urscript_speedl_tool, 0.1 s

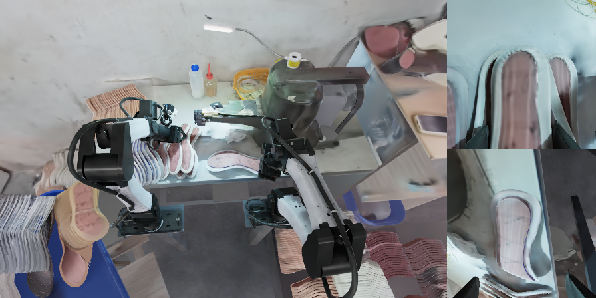R 138 738 354, -22 94 27, -18 23 -95, 75. L -189 792 508, 42 82 39, 90 -34 -26, 55. Camera 838, 0 87 49, 100 0 0

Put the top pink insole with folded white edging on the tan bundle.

speedl(in_tool([0.000, 0.000, 0.000, 0.00, 0.00, 0.00]), a=5) # right
rq_move(43) # right
speedl(in_tool([0.066, 0.040, -0.054, 0.01, 0.13, 0.05]), a=5) # left
rq_move(144) # left
